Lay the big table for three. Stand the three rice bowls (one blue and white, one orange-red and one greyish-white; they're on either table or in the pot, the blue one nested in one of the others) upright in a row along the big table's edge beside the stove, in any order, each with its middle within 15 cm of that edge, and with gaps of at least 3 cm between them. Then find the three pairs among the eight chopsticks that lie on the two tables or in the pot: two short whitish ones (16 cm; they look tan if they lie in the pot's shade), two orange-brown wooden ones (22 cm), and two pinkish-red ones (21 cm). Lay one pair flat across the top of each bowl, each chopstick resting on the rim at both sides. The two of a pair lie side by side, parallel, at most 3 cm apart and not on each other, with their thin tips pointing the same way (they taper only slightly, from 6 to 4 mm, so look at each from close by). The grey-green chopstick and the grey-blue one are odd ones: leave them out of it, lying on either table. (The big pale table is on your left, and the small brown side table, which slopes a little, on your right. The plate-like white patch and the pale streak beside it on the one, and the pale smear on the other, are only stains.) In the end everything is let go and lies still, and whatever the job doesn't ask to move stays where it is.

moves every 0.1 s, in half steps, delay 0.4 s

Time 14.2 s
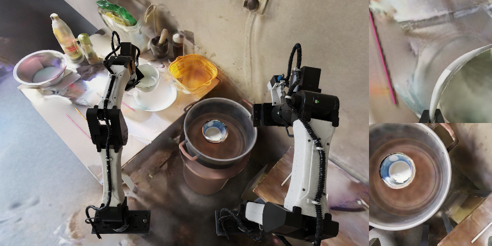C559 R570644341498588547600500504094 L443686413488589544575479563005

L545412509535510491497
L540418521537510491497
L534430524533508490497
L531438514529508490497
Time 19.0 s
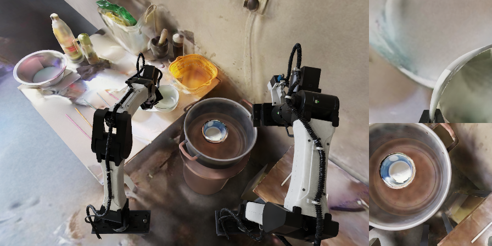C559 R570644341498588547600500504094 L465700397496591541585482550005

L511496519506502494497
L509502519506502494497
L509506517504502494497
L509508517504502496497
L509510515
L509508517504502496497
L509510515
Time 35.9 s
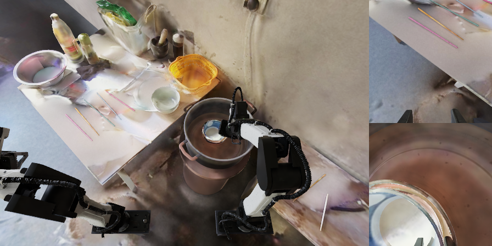C559 R551713366488589543596521483018 L373659314504572570600501492034

R496496500500498502494
R496496500
R496496502
R496496500
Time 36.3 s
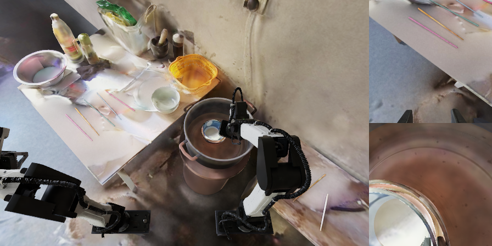C559 R551714365489590543596520482006 L373659314504572570600501492034

R496496500
R496496502
R496496502
R496496500
R496496500
R496496502
R496496502
R496496502
R496496502
R496496500
R496496502
R498496502
R498496502
R498496500
R498496502
R498496502
R498496500
R498496502
R498496502
R498496502
R498496502
R498496502
R498472500
R498448500
R498412500
R498376502
R494340504510500501494
R494320502510498501494
R471326494506498504494
R451340485500496504494
R416370478496494504494
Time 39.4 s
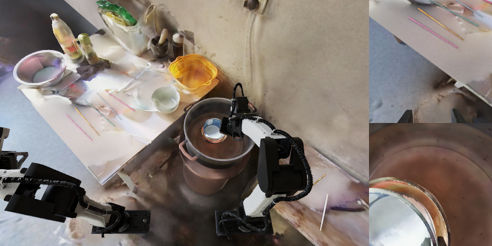C559 R551706365490591539596519482006 L373659314504572570600501492034

R398388477496494504494
R400428481494498504494
R413464486492502505494
R425488491492506503494
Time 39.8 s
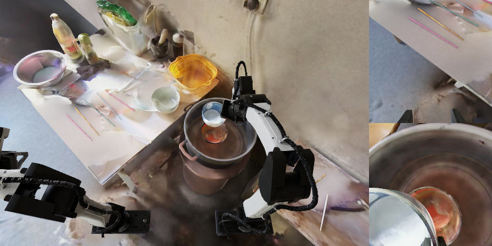C559 R548684369488589544597521485006 L373659314504572570600501492034

R452492495496508500494
R446480504502506502494
R439474510504504504494
R423472516506502504494
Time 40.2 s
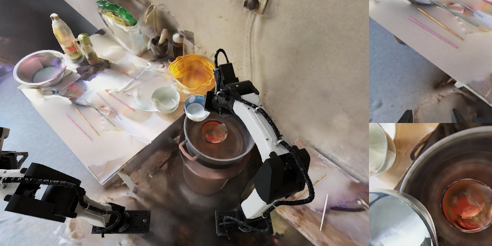C559 R528670368482589541597524492006 L373659314504572570600501492034

R437478511506502504494
R438484508504504504494
R437488511506504504494
R423488516508504503494
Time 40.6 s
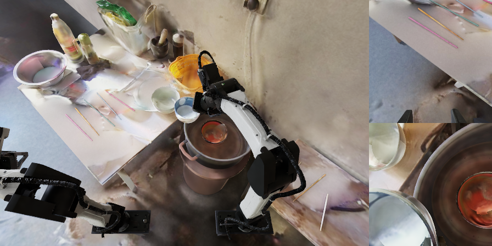C559 R518671367482590538597523492006 L373659314504572570600501492034

R439486512508502503494
R439494514508502505494
R439500520510504505494
R428508525512504505494
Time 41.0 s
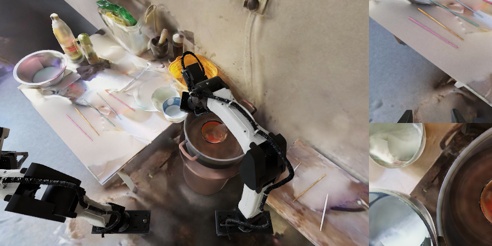C559 R508672368480591537597524494006 L373659314504572570600501492034

R438502527513504507494
R432504525515502509494
R430502529515504509494
R420506534517504509494
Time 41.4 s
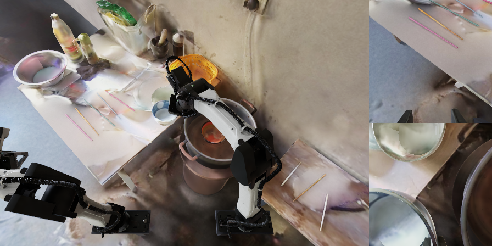C559 R496677367480592535597522496006 L373659314504572570600501492034

R432500531517502509494
R432504527515502509494
R430504529515504509494
R422508534517504509494
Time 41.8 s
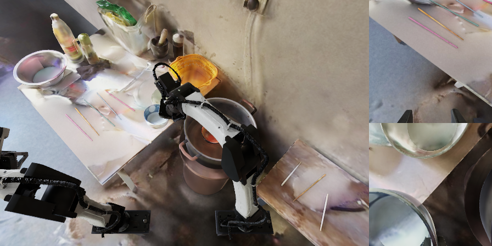C559 R487683367480592534598522497006 L373659314504572570600501492034

R432504529517502509494
R442504524515502509494
R452496526515504509494
R456492531515506509494
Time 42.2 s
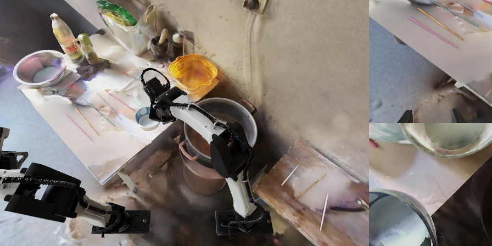C559 R477690368480591535598522499006 L373659314504572570600501492034

R458490529515504509494
R462488525515504509494
R466486523515504509494
R468482522515504509494
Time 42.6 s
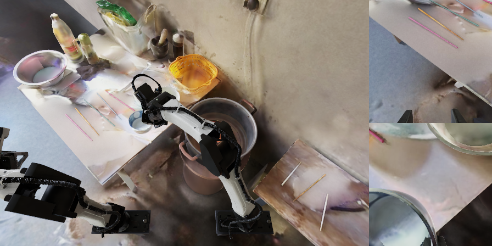C559 R470695368479591535598522501006 L373659314504572570600501492034

R470482524513504509494
R470482524513504509494
R470482524513504509494
R474480522513504507494
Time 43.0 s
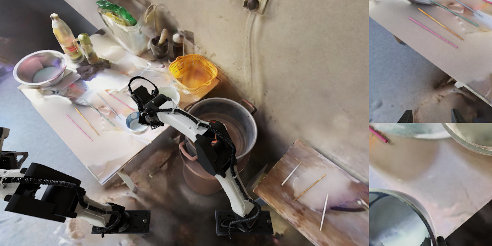C559 R467699369479591536598522501006 L373659314504572570600501492034

R477476520513504507494
R481472519513504507494
R483472519513504507494
R483472521513504507494
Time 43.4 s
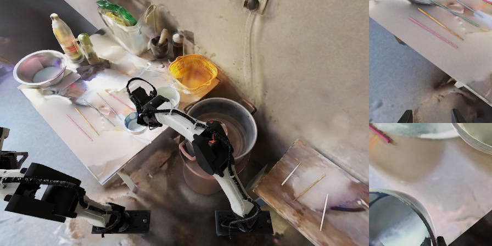C559 R464701370478591536597523501006 L373659314504572570600501492034

R483472521513504507494
R483472519513504509494
R483472519513504507494
R485472519513504507494
R485474519511504507494
R485474517511504507494
R485474517511504507494
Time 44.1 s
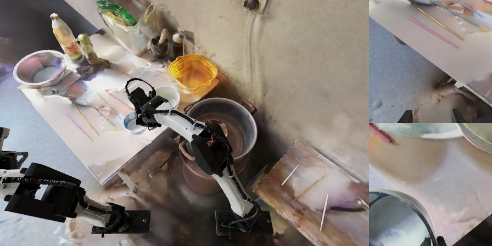C559 R463701370478590537597523502006 L373659314504572570600501492034

R485474517511504507494
R485474517511504507494
R485474519511504507494
R487474517511502507494
R489480513508502505494
R493486509506502504494
R495488508
R494488506
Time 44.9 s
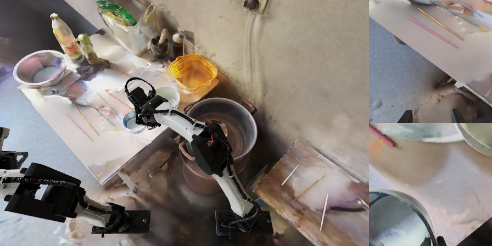C559 R463700371478590539597524501006 L373659314504572570600501492034

R494488506
R494488506
R494488506
R494488506
R494488506
R496490504
R496490504
R498492504
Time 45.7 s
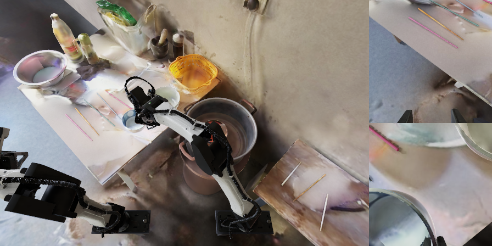C559 R462699371477589540597525501006 L373659314504572570600501492034

R498492502
R498492502
R498494502
R498500502
R498504502500500500494
R498508502
R500514502498500498494
R500520502
R500520502
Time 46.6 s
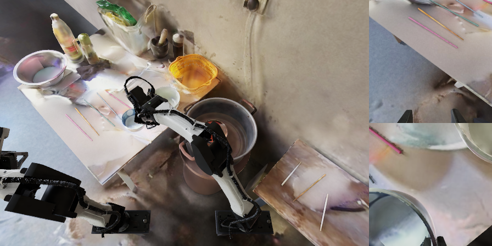C559 R462699372477588541597525501006 L373659314504572570600501492034

R500522502498500496494
R502524502
R502524500
R502524500496500496494
